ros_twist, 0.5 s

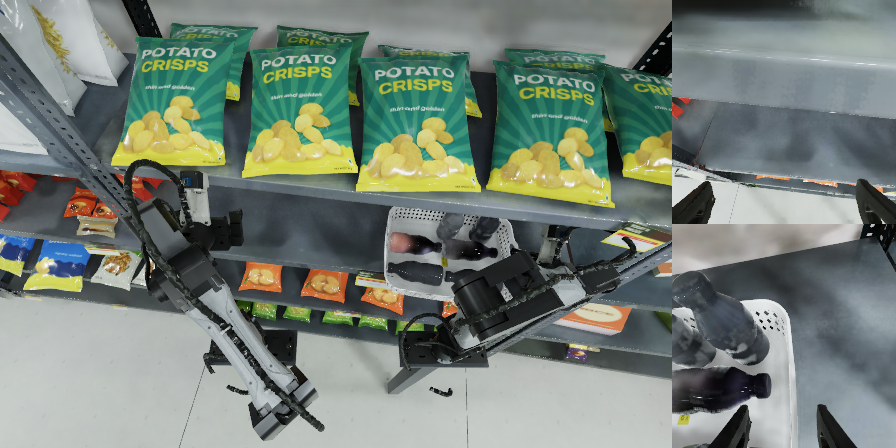R 211 -437 112, 81 1 -59, -12 -98 -18, 46. L 191 271 322, 84 -2 -55, -1 -100 2, 93. Camera -182 32 928, 50 0 -86, 1 -100 0

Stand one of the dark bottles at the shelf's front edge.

right_twist: {linear: {x: 0.038, y: 0.128, z: 0.043}, angular: {x: -0.24, y: 0.01, z: -0.31}}
right_gripper: {position: 0.068}
left_twist: {linear: {x: 0.000, y: 0.000, z: 0.000}, angular: {x: 0.00, y: 0.00, z: 0.00}}
left_gripper: {position: 0.093}
